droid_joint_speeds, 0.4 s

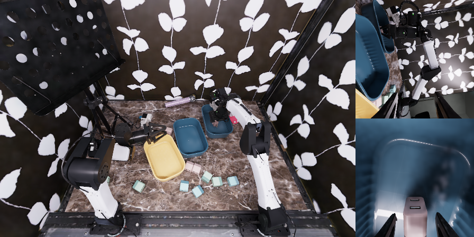R joints 12 150 140 -66 -1 -3, 547 -187 38, 23 6 -97, 26 -97 0, 54. L joints -4 104 37 75 71 -88, 355 120 194, 26 -96 3, -15 -1 99, 54. Camera -59 59 789, 64 -1 -77, 0 -100 1

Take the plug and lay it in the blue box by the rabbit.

[0.00, -0.29, -0.08, 0.02, 0.00, 0.00, 0.42, 0.00, 0.00, 0.00, 0.00, 0.00, 0.00, 0.42]
